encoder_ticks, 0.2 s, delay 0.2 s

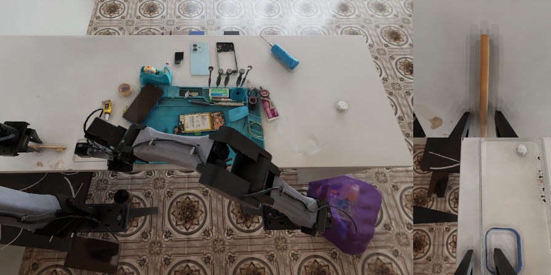R joints 69 139 110 -28 -12 -19, 176 258 12, -1 56 -83, 100 2 0, 24. L joints 44 104 64 -49 0 -45, 222 533 12, 0 1 -100, 100 -2 0, 29. Camera 34 -26 607, 34 -2 -94, -1 -100 1
2837,3635,3303,1732,1913,1832,24,2552,3235,2779,1495,2051,1541,29

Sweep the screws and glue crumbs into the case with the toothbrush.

2839,3629,3317,1687,1913,1834,25,2553,3230,2792,1449,2051,1542,31
